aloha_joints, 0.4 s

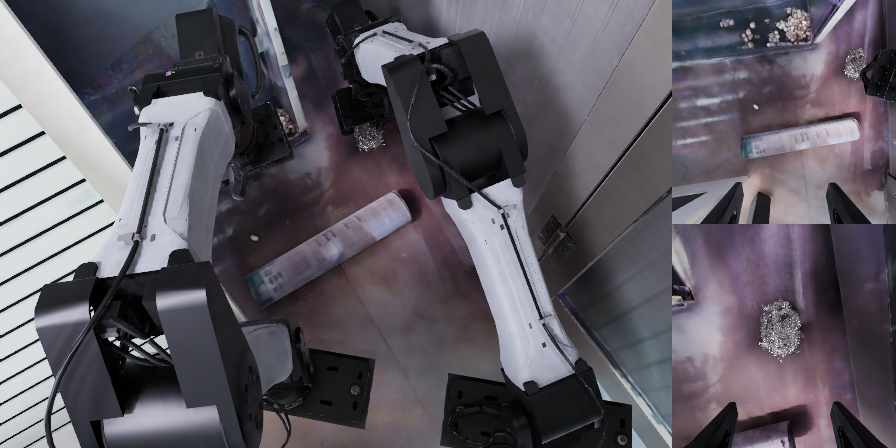R joints 32 148 108 -40 2 7, 438 118 111, 17 7 -98, 41 -91 1, 69. L joints 17 73 50 -50 -2 -14, 251 234 299, 26 11 -96, 51 -86 4, 60. Camera -46 1 912, 34 17 -93, 18 -98 -11
[0.297, 1.280, 0.873, -0.874, -0.030, -0.239, 0.64, 0.559, 2.575, 1.877, -0.690, 0.037, 0.130, 0.73]

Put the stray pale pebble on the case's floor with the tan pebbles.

[0.365, 1.638, 0.640, -0.331, -0.116, -0.580, 0.45, 0.559, 2.526, 1.852, -0.704, 0.039, 0.129, 0.74]
